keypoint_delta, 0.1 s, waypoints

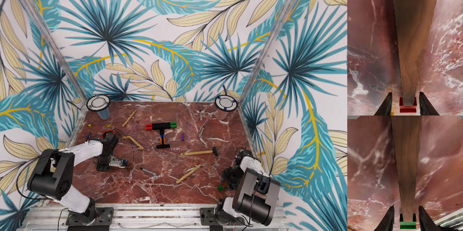R 293 892 253, -19 98 -9, 48 1 -88, 36. L -363 890 344, -28 96 -1, 4 0 -100, 37. Camera 911, 2 78 63, 100 -2 0

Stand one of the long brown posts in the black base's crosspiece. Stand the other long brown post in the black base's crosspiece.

R496504498501500494497499502 L498506496501501506499500497
